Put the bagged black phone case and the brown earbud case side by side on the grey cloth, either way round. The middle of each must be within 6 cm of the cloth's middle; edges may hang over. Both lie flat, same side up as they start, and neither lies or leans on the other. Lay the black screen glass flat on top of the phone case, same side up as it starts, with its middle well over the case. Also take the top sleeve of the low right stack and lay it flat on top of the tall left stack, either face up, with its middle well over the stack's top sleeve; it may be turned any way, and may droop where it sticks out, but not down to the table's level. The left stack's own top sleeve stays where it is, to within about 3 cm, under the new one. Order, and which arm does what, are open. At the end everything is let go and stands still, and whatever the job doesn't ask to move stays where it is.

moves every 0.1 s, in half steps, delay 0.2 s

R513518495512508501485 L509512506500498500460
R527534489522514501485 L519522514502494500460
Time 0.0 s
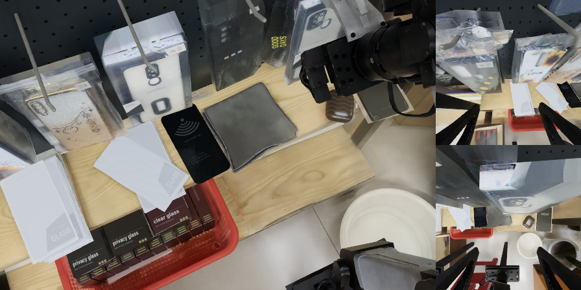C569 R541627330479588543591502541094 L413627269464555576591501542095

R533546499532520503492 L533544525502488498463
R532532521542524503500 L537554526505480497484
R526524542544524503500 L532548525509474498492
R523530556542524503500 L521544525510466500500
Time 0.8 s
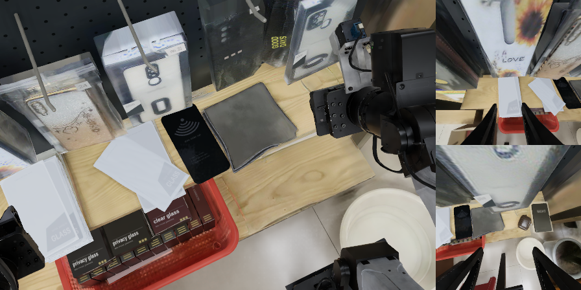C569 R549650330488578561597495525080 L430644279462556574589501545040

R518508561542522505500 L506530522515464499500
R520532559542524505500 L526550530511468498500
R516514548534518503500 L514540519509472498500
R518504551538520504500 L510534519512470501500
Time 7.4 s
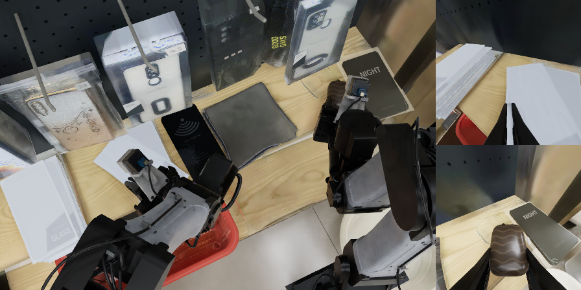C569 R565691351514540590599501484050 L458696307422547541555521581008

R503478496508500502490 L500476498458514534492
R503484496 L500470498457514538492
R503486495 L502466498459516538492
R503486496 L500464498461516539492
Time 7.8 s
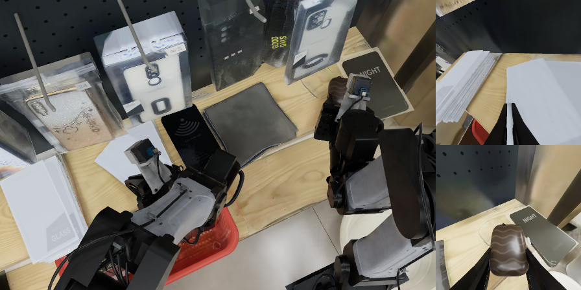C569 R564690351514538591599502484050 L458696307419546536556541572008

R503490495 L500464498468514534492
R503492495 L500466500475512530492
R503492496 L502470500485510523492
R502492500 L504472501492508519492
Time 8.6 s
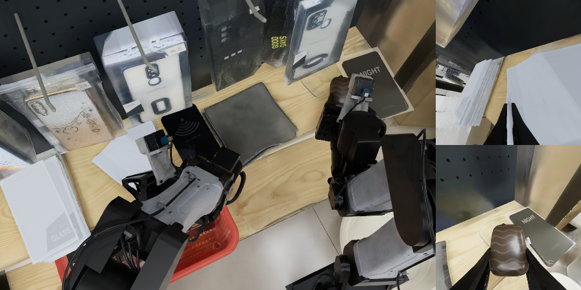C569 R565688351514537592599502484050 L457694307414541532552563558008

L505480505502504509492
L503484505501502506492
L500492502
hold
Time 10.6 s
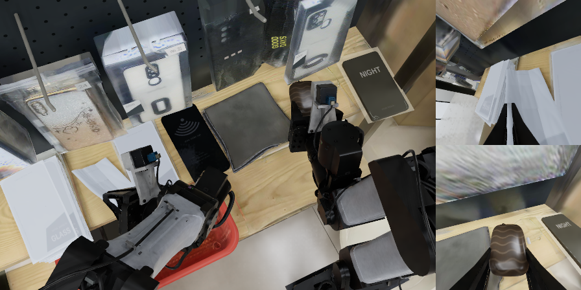C569 R541686346483535592598502517050 L449683295415537538553567553008

R431530477489466494490 L456476536518532483492
R455538489487478493490 L462468553525538479492
R478546499484488490490 L463466562528546475492
R485542503486492491490 L469468549525538481492
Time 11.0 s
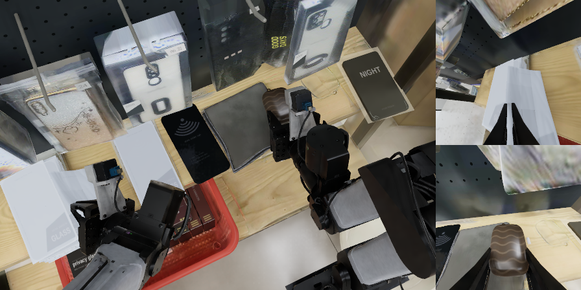C569 R532688343469537588595502532050 L438683293422541547562562548008

R487536505487494493490 L469460542532534476492
R487538503487494493490 L469460539539534469492
R489538502487496493490 L452472512541526462492
R489534502489496494490 L452472506543520460492
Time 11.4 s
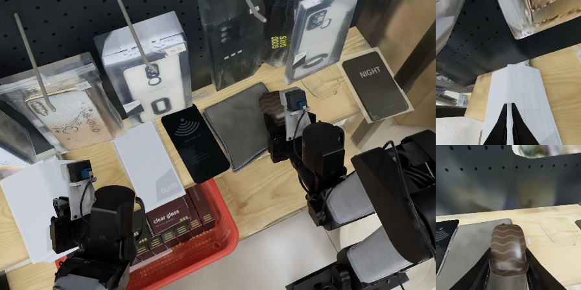C569 R531692344469541586594501533050 L428684293432548556573552545008

R490526500491496494490 L483468521539522469492
R490522500493496494490 L493472525539522471492
R492520500493496494490 L493474523539520471492
R492520500493496496490 L488474518538516473492
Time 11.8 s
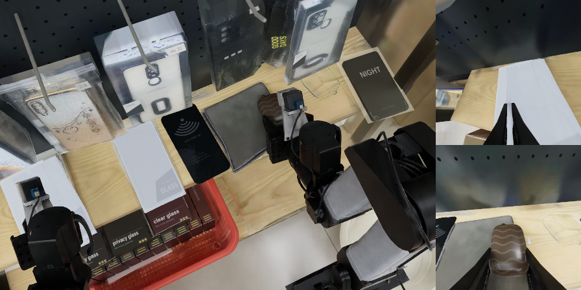C569 R531693344469543585594501533050 L419686289441553561581533549008

R492520500493496496490 L492470519539514478492
R492520498493496496490 L496472520535514481492
R495518497495496497490 L496472518532514484492
R496512497496498497490 L497474516530512486492
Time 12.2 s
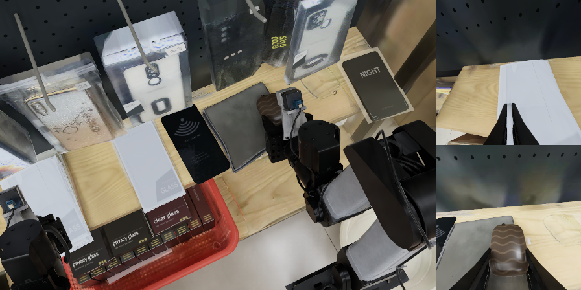C569 R530694344469544584594501534050 L415688288449555566584518551008

R496506497 L497476514527512487492
L501476516522510492492
L499478514522510494492
L498480512520508494492
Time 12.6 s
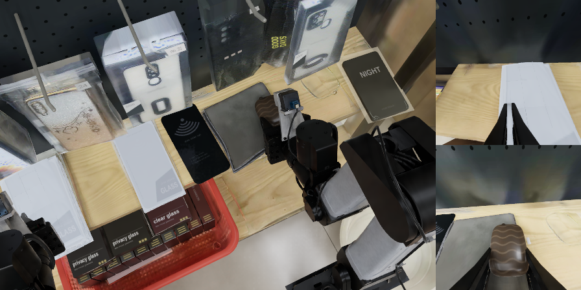C569 R529696344469546583594501535050 L413688287453554570586508551008

L496480509520508494492
L499478512517508495492
L503478513516508499492
L506478511514508501492
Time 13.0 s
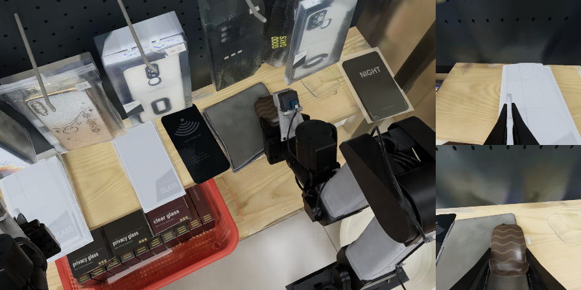C569 R529696344469546583594501535050 L412689287456553572586503551008

L504478511514506503492
L504478511514506503492
L504478511512506502492
L502480511510506502492
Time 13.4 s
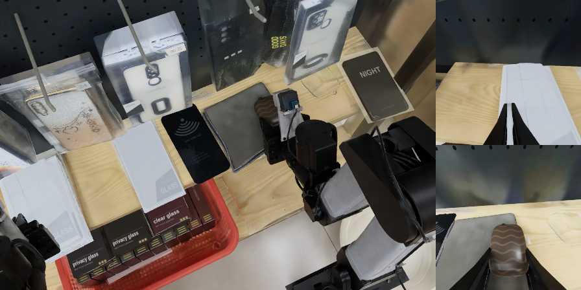C569 R529696344469546583594501535050 L412688287456552573586502551008

L502482511508504502492
L500484508507502504492
L499486506505502503492
L497488504
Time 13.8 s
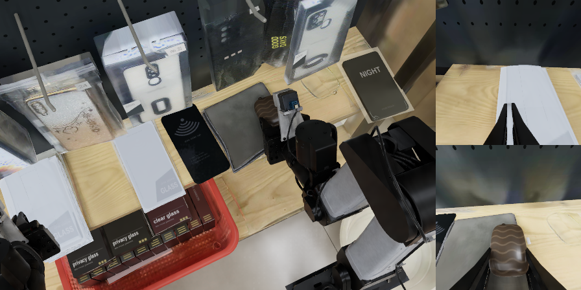C569 R529696344469546583594501535050 L413687288458550575587500549008

L498492502
L496494501
L498496500
L498498500
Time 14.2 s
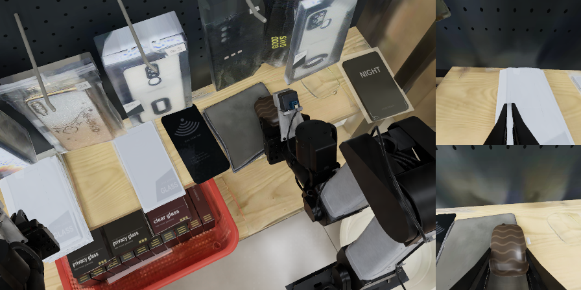C569 R529696344469546583594501535050 L413686288458549577588499548008

hold
hold
hold
R502502500498500500514 L498502500498498502514
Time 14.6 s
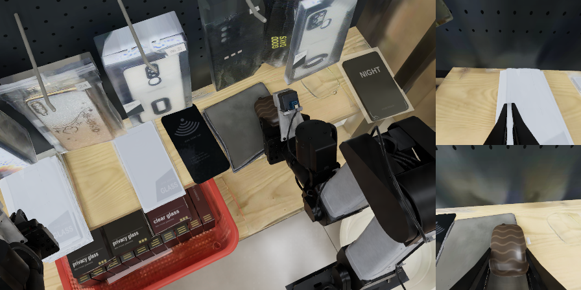C569 R529696344469546583594501535050 L413686289458549577588499548008

R500502500500500500512 L498500500500498502514
R500500500500500500508 L498500500500498500511
L500500500
R500496502
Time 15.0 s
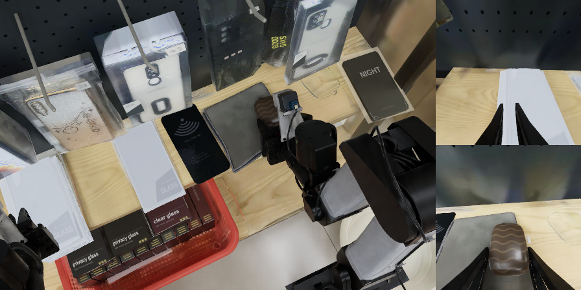C569 R530696343469547583594501535061 L413686288458549577588500548021

R500496502
R500486500504500501500 L502492500
R500476500508500502500 L504484501
R502456498513500505500 L523472507
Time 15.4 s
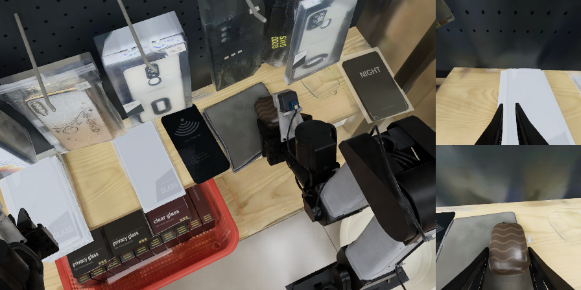C569 R530696343469547583594501535061 L412686288458548576587500549021

R503438496519500508500 L540466514
R528440494515500507500 L562474525
R553454489509502504500 L568488527495496497500
R575470485502502502500 L568502525493492494500
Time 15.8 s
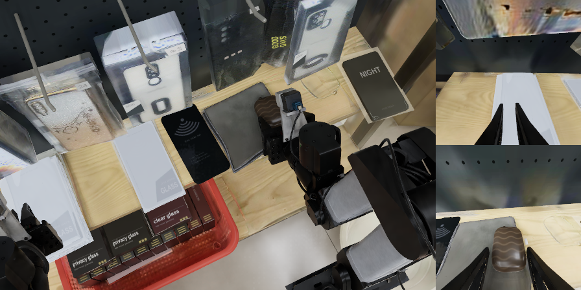C569 R530689343467539586594501535061 L419679291459545579589501546021

R579492482492500498533 L564506526493490496519
R575508481485496495533 L562506527495488497519
R572520478479492494517 L562510527495488497510
R543524478481490494500 L538508516496486497500
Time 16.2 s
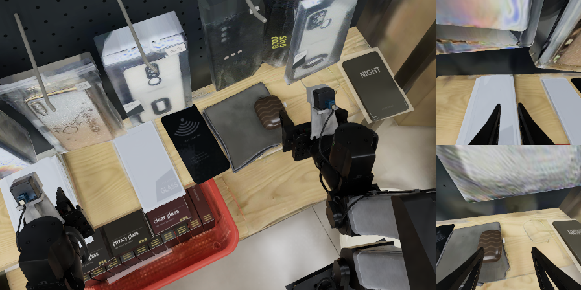C569 R545683342473537589596501528093 L433678297462547580590501543039

R541522482481488494500 L537510520498490498500
R546516485481486494500 L544514526498494498500
R570512490481492492500 L562516535498500498500
R549504492487490493500 L551510529
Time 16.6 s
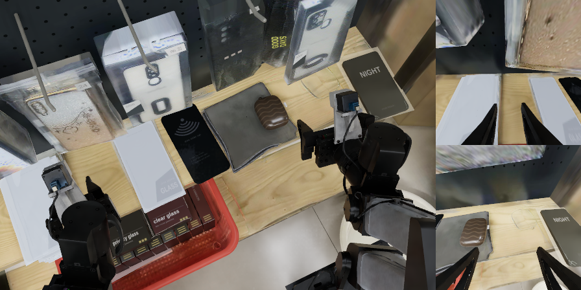C569 R556688339474547584596502528094 L442679301461548579590501543039

R542510486483486494500 L549508531505502497500
R548516486481486494500 L552510533507504497500
R568518488479490494500 L567514543507508497500
R548516488482488496500 L556508536507506497500
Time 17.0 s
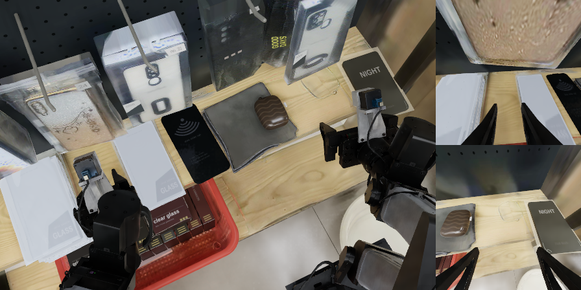C569 R567689339477554581596500527094 L452682306465548581592501539039

R542520484480486498500 L555504540507506495500
R548522484480486498500 L559504541507506495500
R564524487478488497500 L570512547507510495500
R550518488484490499500 L558512535505508497500
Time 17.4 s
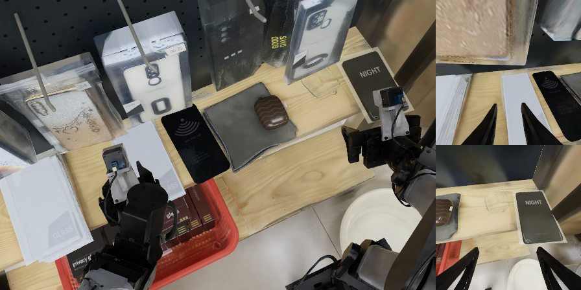C569 R578692338478563575596500529094 L462683312471547584594499533039

R545520489486490499500 L556514534505506497500
R549524490487490501500 L562514537505506497500
R562528495487492501500 L569518543505506497500
R548516496491494502500 L553518531
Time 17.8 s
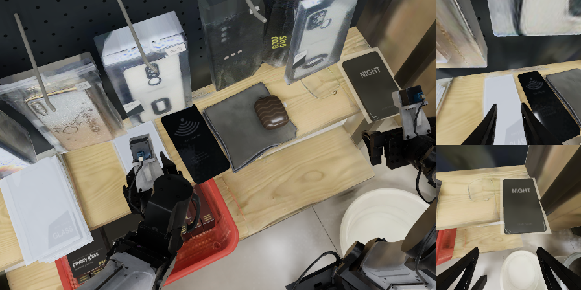C569 R588696337478570568595500530094 L472685318477545586596498527039

R516510503495492503500 L544518526
R494506507499492504500 L536516524
R490506510499494506500 L536520524
R491504514499496506500 L531524519
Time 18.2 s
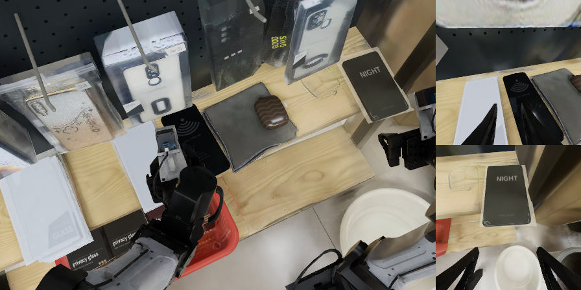C569 R596699337479572566595500530094 L482686323481544588597497523039

R494500517 L526526512
R499496516 L517526508
R499498514 L511526506494496501500
R499496514 L509526504493498503500
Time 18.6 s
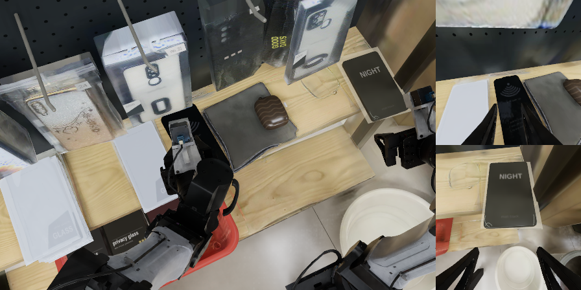C569 R594701339477573565595501532094 L487687326481542589597495523039

R499498516 L511528504493498503500
R499498516 L513528505493498503500
R499498516 L513530505493498503500
R501496513 L508528502493496503500
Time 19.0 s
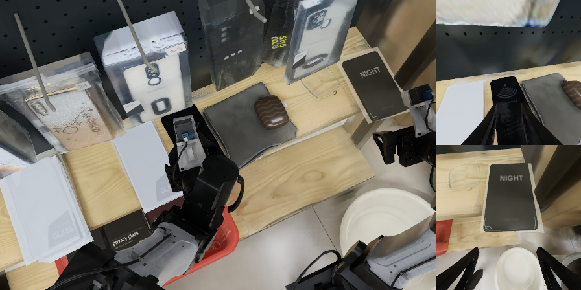C569 R594701340477572565594501533094 L489688327481542589597495523039

R502496509 L502526498493496503500
R505496507 L499524496493496503500
R503498505 L499524496493496503500
R503498505 L499524496493498503500
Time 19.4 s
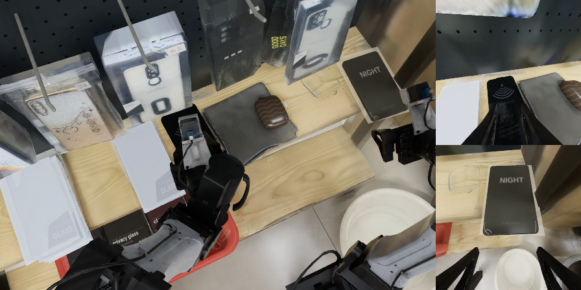C569 R594701341477572565594501533094 L490688328481542589597495523039

R502498502 L499522496493498503500
L499520496495498503500
L498514498
R496502497 L500506500
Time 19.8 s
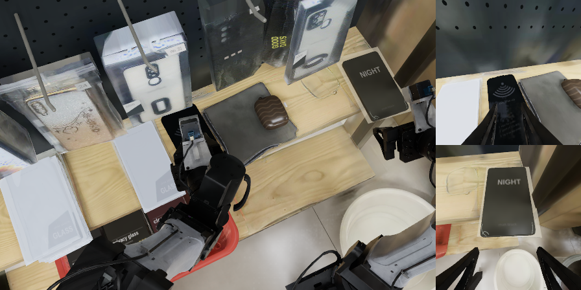C569 R594701342477572566595501532094 L490690328480544588597496524039

R496502497
hold
hold
hold
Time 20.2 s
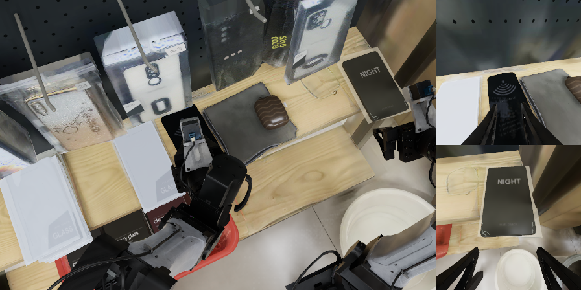C569 R594701342477572565595502532094 L490691328479544587597497525039

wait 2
R500498508500506500500 L501506504498500500500
R501496516498512502500 L500514508494498501500
R500496520498510502500 L501530513489498502500
R503496523500506498500 L501546515485498503500
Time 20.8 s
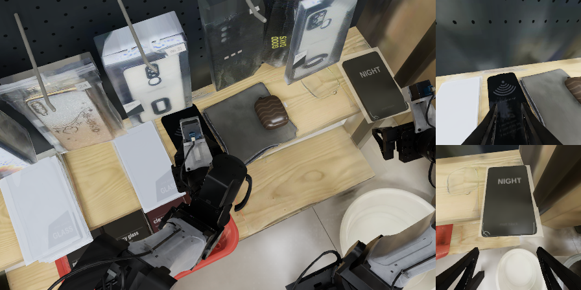C569 R593701342476573564595504531094 L490691328479545587597497525039

R505496524503502496500 L500552510485498505500
R503498525503498496500 L497552505485498503500
R501498527503496495500 L496536499489498502500
R500496529505496495500 L497524493494498501500
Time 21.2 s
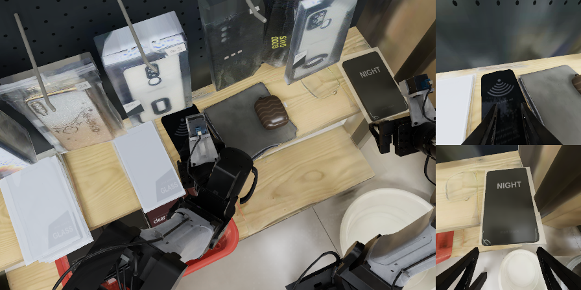C569 R592701345476573564595505530094 L492698330477549584597500526039

R498496530505494495500 L505516478
R497496532505494495500 L512516464
R497496534505494495500 L517516448493500503500
R498496530505494495500 L521516437493500503500
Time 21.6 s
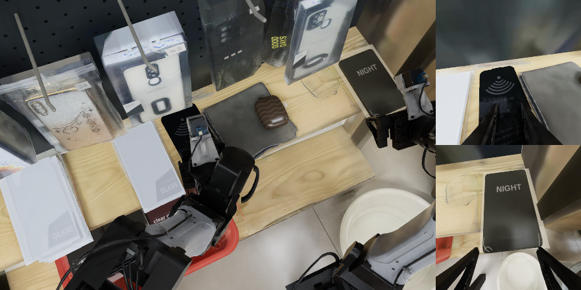C569 R591701349474573563594505533094 L492699330476549584596500527039

R499496524505496495500 L520516433492502500500
R502496519503498495500 L517516430492500500500
R503496513 L508514440492500500500
R506496509 L505512448489500502500
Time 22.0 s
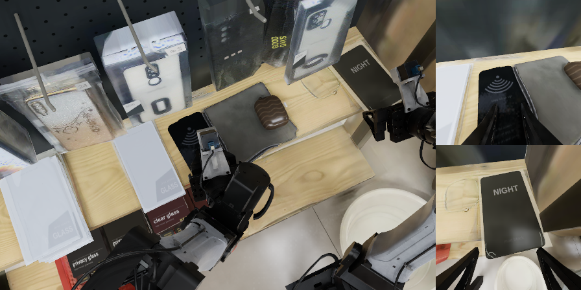C569 R590701352472573563593504536094 L498699323476548585596500527039

R505498505503500496482 L496498462492500500500
R505500505503500496482 L492486472495500497500
R505494505505500497490 L491470474497498493500
R503488505505500495500 L497454477498496489500
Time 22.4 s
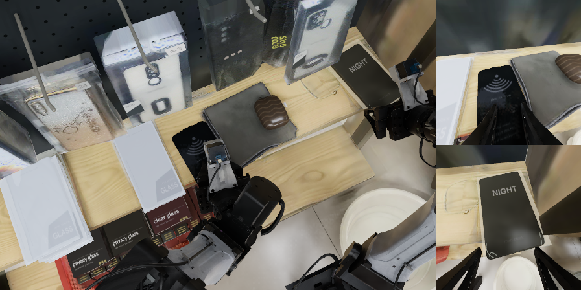C569 R590701353473573563593503536076 L499699318476549584596500527039

R500476502508500493500 L506454471493486486540
R496464499510498492500 L513464460485478485540
R489452496514498491500 L513476458479474485537
R485448493514498491500 L501488455478474489516
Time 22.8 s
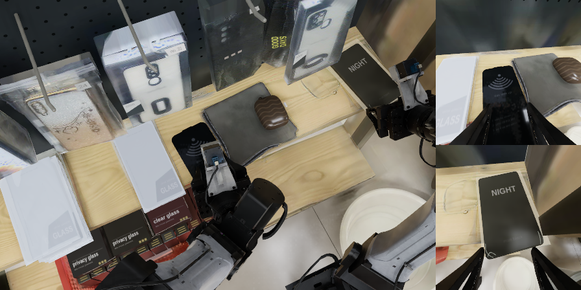C569 R590700353473572564593502537076 L501694315476552582595495532078

R484456490512498492500 L487494456477474493508
R487466493509498494500 L482496461480478496500
R488476491507498495500 L484494468486482497500
R486478489507498495500 L487498473488488498500
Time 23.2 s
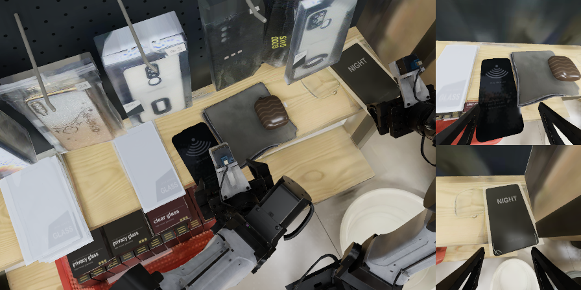C569 R588694353475569568592496538076 L505692311471561574590492542093

R486478489507498495500 L488498477490490500500
R486476491507498495500 L492498480490492500500
R487476493507498495500 L495496483490494498500
R491480492507498495500 L495500485492496500500
